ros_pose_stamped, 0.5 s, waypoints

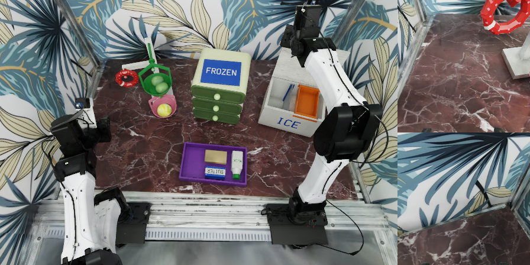R 557 -318 309, 83 -28 -47, -32 -95 0, 50. L 266 363 210, 87 8 -48, 8 -100 -2, 44. Camera -127 11 844, 48 3 -88, 1 -100 -2
right_pose: {position: {x: 0.5565, y: -0.3182, z: 0.3091}, orientation: {x: 0.847, y: -0.138, z: 0.506, w: 0.083}}
right_gripper: {position: 0.0499}
left_pose: {position: {x: 0.2659, y: 0.3633, z: 0.2102}, orientation: {x: -0.860, y: -0.031, z: -0.508, w: 0.028}}
left_gripper: {position: 0.0442}

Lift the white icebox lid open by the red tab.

right_pose: {position: {x: 0.5606, y: -0.3170, z: 0.3067}, orientation: {x: 0.850, y: -0.130, z: 0.505, w: 0.076}}
right_gripper: {position: 0.0468}
left_pose: {position: {x: 0.2659, y: 0.3633, z: 0.2104}, orientation: {x: -0.860, y: -0.031, z: -0.508, w: 0.028}}
left_gripper: {position: 0.0453}
